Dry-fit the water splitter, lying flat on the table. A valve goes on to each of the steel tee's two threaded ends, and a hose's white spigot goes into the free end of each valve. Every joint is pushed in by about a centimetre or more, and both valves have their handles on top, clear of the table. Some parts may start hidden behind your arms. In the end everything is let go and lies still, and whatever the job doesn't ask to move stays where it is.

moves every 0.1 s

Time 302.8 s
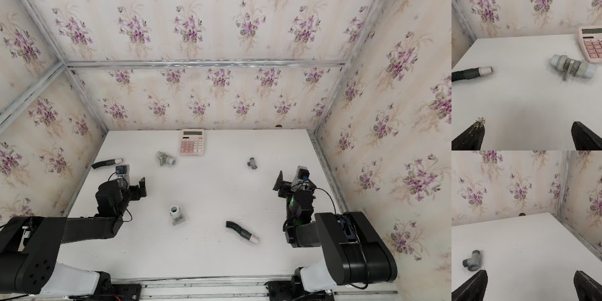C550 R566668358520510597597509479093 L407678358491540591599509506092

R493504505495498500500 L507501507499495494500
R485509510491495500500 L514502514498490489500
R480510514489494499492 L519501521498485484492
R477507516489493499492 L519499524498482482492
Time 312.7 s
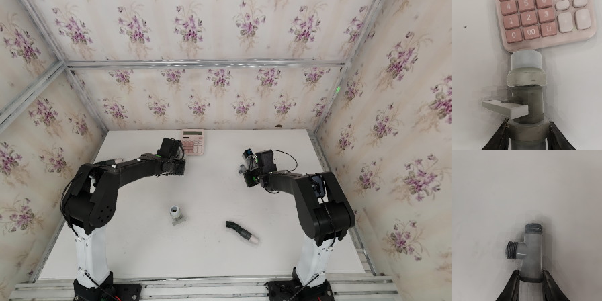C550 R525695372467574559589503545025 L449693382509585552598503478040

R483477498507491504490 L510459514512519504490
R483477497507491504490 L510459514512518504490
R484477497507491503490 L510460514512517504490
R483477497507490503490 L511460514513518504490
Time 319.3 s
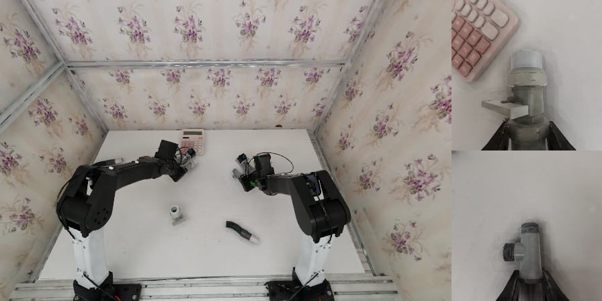C550 R519698368458573553581505558024 L453693378521584550562528427040

R488471497504493501490 L518480498512531507490
R483471496506490501490 L519479499513531506490
R478471494507487502490 L519477500513531506490
R475472494507486503490 L519477499513531506490
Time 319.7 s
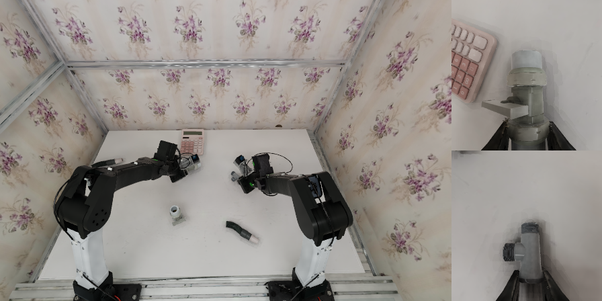C550 R517697364455575548578506563024 L455692377528582550537539416040

R475471494508486503490 L519476499513531505490
R475471494508486504490 L519476499514531505490
R475470494509485504490 L519476499513531505490
R475470494509485504490 L518476499513531505490
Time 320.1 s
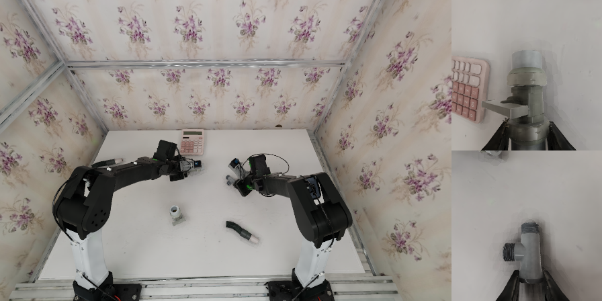C550 R513697360450576542570507571024 L458690377535580548511548413040

R475469494509485505490 L518475499513531505490
R475469493509485505490 L518474500513531504490
R475468493510485506490 L518473500513531504490
R478472496510487505490 L518473500513532504490
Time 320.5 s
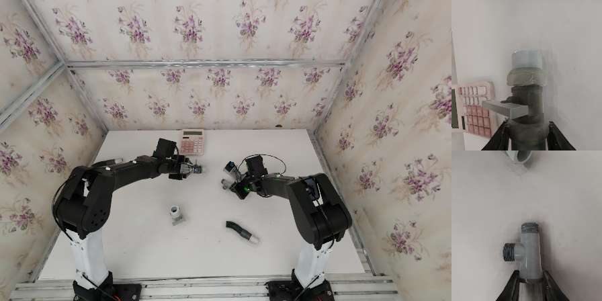C550 R509697356446576536563508578024 L460689377540579547488555418040

R481477498510489505490 L518475498512532505490
R485483501509492505490 L518478496511532505490
R488487503508494505490 L518481494509531505490
R490490504508495505490 L519488492508531505490
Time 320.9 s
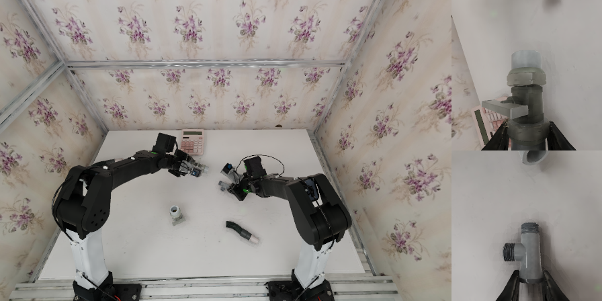C550 R506696354443575534557507582024 L463682378547576544460563434040

R490492505508496505490 L520494490507531506490
R490493506508496505490 L519504488504525504490
R490493506507496504490 L517512487500518502490
R491492506507497504490 L515515486498512500490
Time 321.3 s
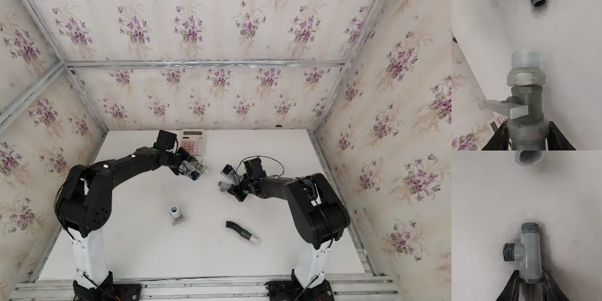C550 R506698354442574534557507582024 L465682378550576541445565447040

R491491506507497504490 L515513487497509499490
R491492505506497504490 L516513487497507498490
R491493505506497504490 L515514488496506498490
R492493505506497504490 L514516488496506498490
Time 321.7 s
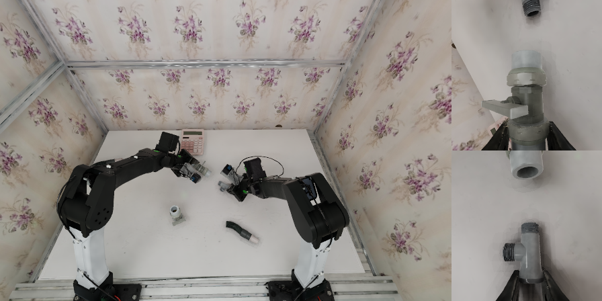C550 R506698355441573535557506582024 L467683377551577540443564449040

R492493504505497503490 L512514490496505498490
R493493503505497503490 L511511490496505497490
R493493503505497503490 L510508491497505497490
R493493503505497503490 L510508491497505497490
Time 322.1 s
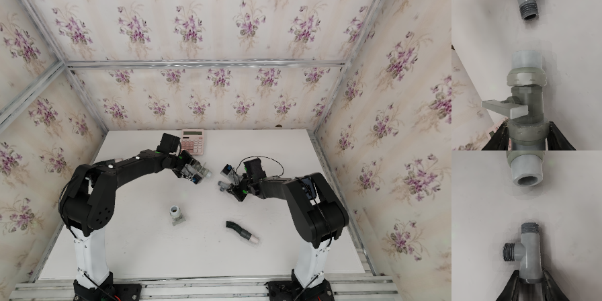C550 R505698355441573535556505583024 L467685377551576539443564450040

R493493503504497503490 L509508491496505498490
R494493503504498502490 L509507491496505498490
R496494503503499502490 L508506492496504498490
R498496502 L506503494497503498490
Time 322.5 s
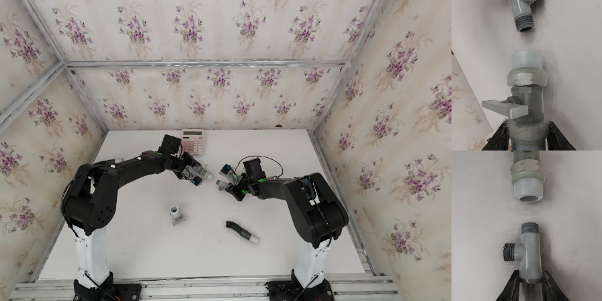C550 R504697356439570536554504584024 L469687376553576536442564450040

R500497501 L504500496
L501499498
hold
hold
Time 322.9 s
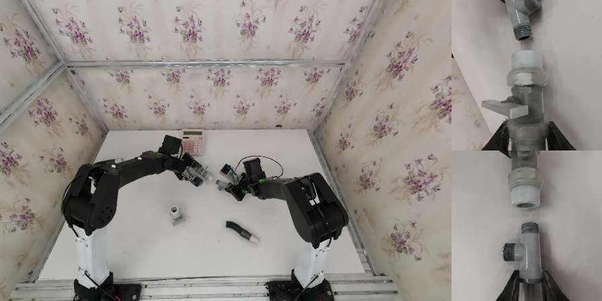C550 R504697356438570536554504584024 L470687374555576534442564450040

hold
L500499502
L500499502
L500498502
L500498502
L500498502
L500499502
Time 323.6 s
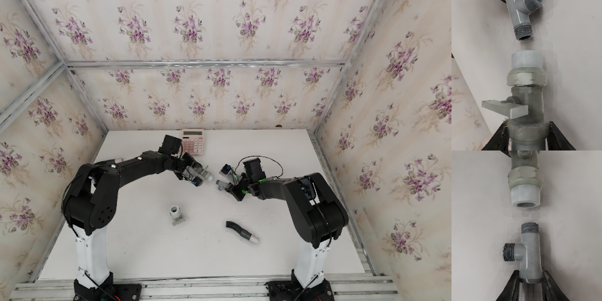C550 R504697356438570536554504584024 L470687375555576534442564450040

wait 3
R500498500 L502500501
R500497500 L505500502501501500490
R500496500 L507500501
R500495500 L508501499
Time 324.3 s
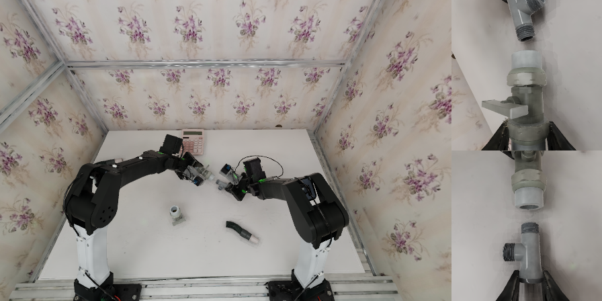C550 R504697356438570537554504584024 L470686375555576534442564450040

R501496500 L506501498
R501498500 L503501500
hold
L499501502
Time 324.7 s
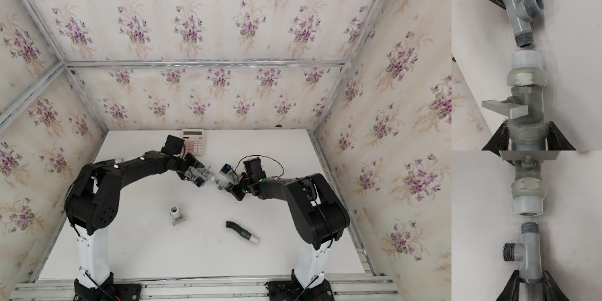C550 R504696356438570537554504584024 L472687374555576534441564451040

L499500502
L499500502
L499500502
R499498501
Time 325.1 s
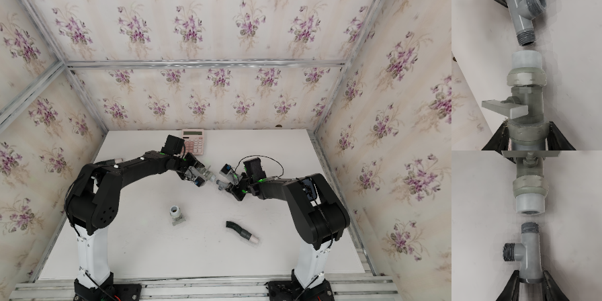C550 R504696355438570536554504584024 L472686374555576534441565451040

R499498501
R499498502
R500499502
R500499502
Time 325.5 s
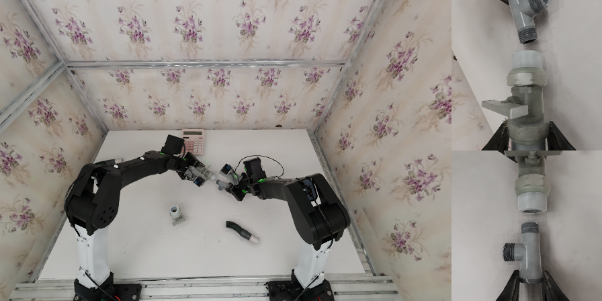C550 R504696355438570536554504584024 L472686375555576535442565451040

R500499502 L499502499
R499499502
R499499502 L501502496499501501490
R500499502 L504503492498502501490
R500499502 L506503491498503501490
L509504490498503501490
L509504491498503501490
L507504492498503501490
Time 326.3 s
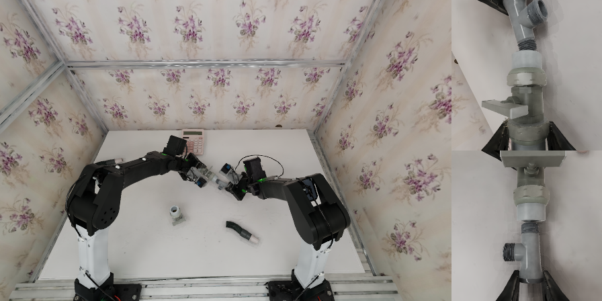C550 R504696356438570536554504584024 L475686374556576534441565452040

L505506494498502501490
L503508495
L503508495
L504508496498502501490
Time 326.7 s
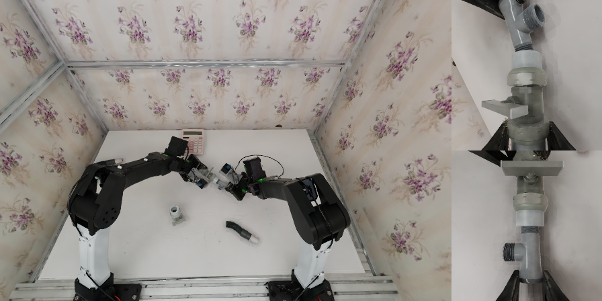C550 R504696356438570536554504584024 L475688373556576533440564452040

L505507495498502501490
L506506495498502501490
L506507494497502498490
R499498502 L506507494496501496490
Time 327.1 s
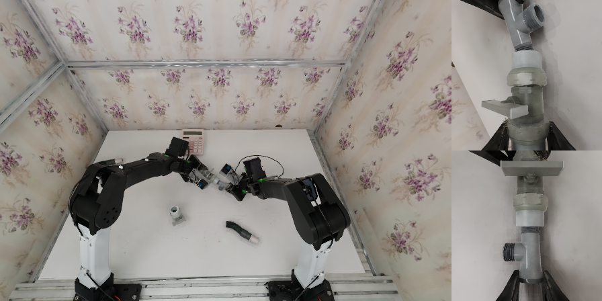C550 R504696355439571536554504584024 L476689373556577532440564452040

R498498502 L506509493494501493490
R498498501 L506510492492501490490
R497498501 L505511491491501488490
R497498501 L505511490490501487490
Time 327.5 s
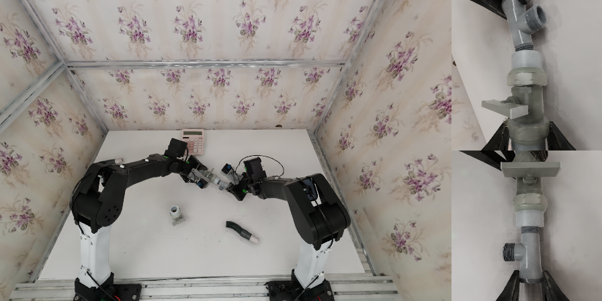C550 R505696356440571536555504583024 L476690373561574530446566448040

R497498500 L506510490490501486490
R497498500 L506510490490501486490
R497498500 L506509490491501486490
R497498500 L506509490491502487490
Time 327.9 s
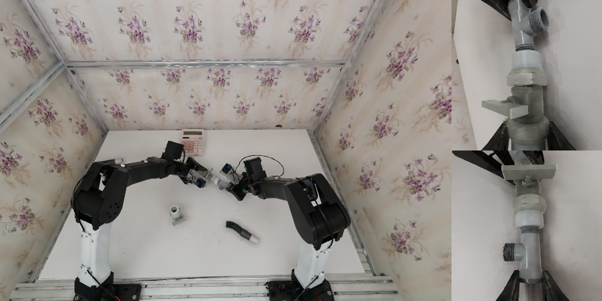C550 R505696356440571537555504583024 L476693373568568527455568443040

R497499500 L506507491493502490490
R498499500 L507505491494503493490
R498499499 L507503490496503496490
R498500499 L507503490497503497490
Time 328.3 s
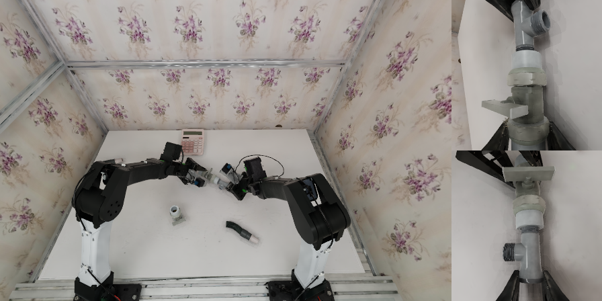C550 R504696356439570537555503583024 L476693373571566526458569441040

R498500499 L507503490497504497490
R498500499 L507503490497504497490
R498500499 L507503490497504497490
R498500499 L506503491497503498490
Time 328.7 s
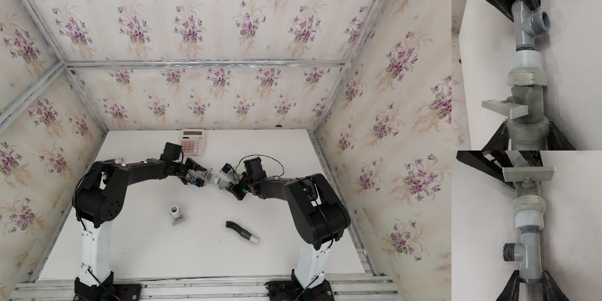C550 R504696356439570537555503583024 L476693373571565526459569441040

R498500499 L506503491497503498490
L506502491497503498490
R498499499 L506502491498503499490
L502502495
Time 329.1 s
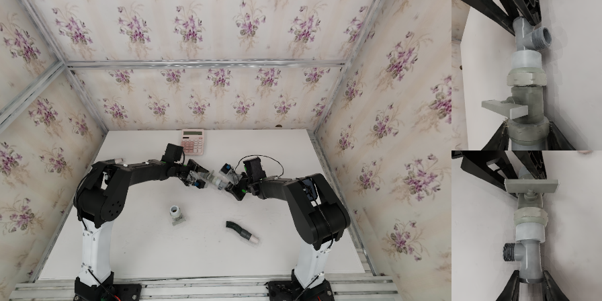C550 R503695355438570536553505584024 L479693370574563522459569441040

R503501502 L496503500
R503501502 L496502500
R503501502 L496502500
R502501502 L496502500
R503501502 L497502500
R502501502 L497502500
R502501502 L497502500
R502501502 L497502500
R502501502 L497502500
R502501502 L497502500
R502501502 L497502500
R502501502 L497502501500499501514
R502500502 L497502501500499501511
R502500502 L497501501500499501510
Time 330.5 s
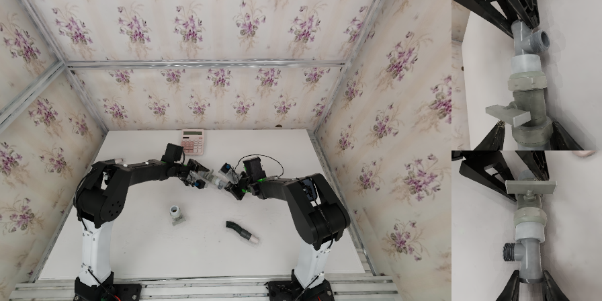C550 R503695356438569537554503584024 L479693370575563522459570442050

R503503499 L497503501
R503504497 L496503501
R503504497 L497503501
R503504497 L488496498
R502503497 L479489495
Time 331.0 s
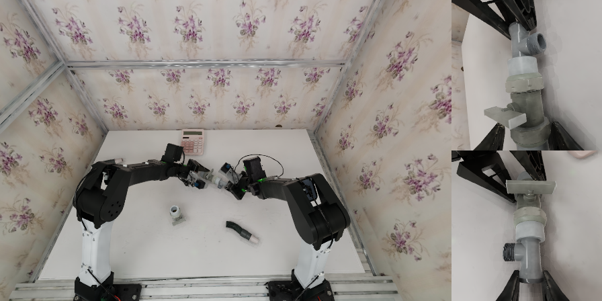C550 R503695357438569538554503584024 L478693369574563522458569441050

R501503496 L474472492
R501503496 L472455494501499502500
R501503497 L478436494504499505500
R501502498 L486421493508500508500
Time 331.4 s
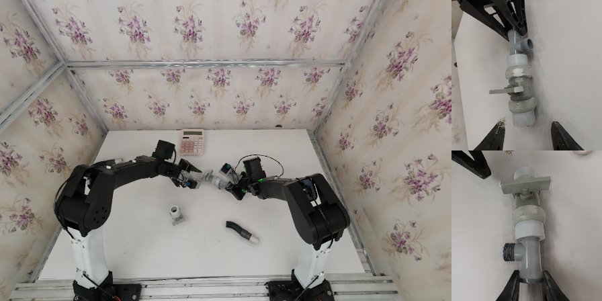C550 R503695356438570537554503584024 L470684364570569519455563437050

R500501498 L491416490511501512500
L493418486513501516500
L491438478512501520505
L488456474511500524505
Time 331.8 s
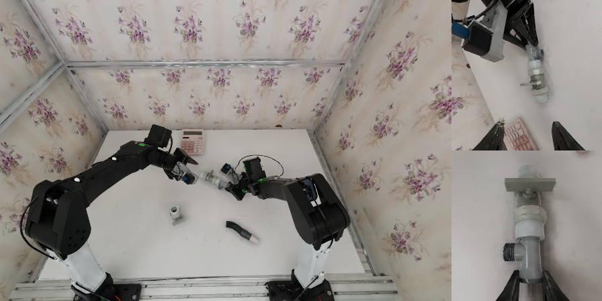C550 R504696356439570537554503584024 L468662357558578525443560444053

L485474475512499525507
L484482478513498526505
L483485480515498525507
L483489480515497525505
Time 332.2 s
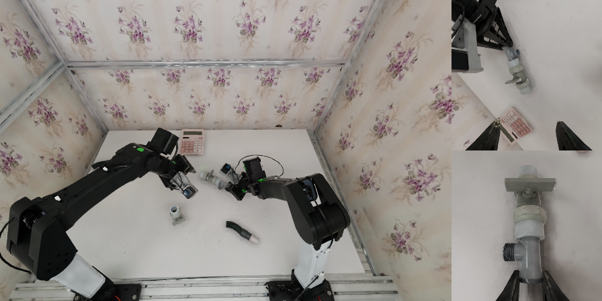C550 R504696356439570537554503584024 L465659346535589530427546449061

L482490481515497525500
L483488483516497525500
L483487484516497524500
L483486483516496523500
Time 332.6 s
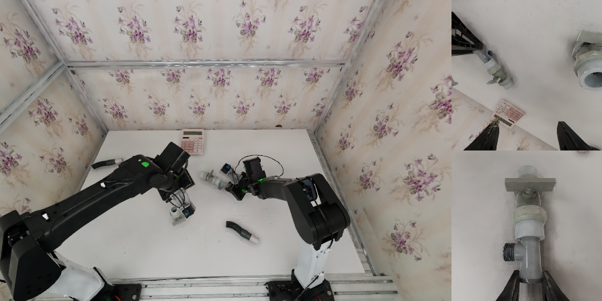C550 R504696356439570537554503584024 L461659335511592538415528456062

L484488483516495523500
L484489483516495522500
L484495482516495522500
L484499484516494520500
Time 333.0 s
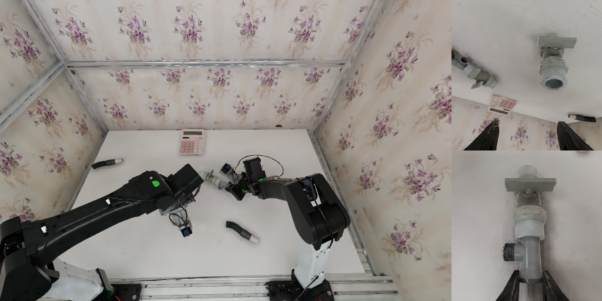C550 R504696356439570537554503584024 L458660325487588546409508460062

L487497492514494514500
L491498498513494509500
L495500502512495505500
L497504502510496504500
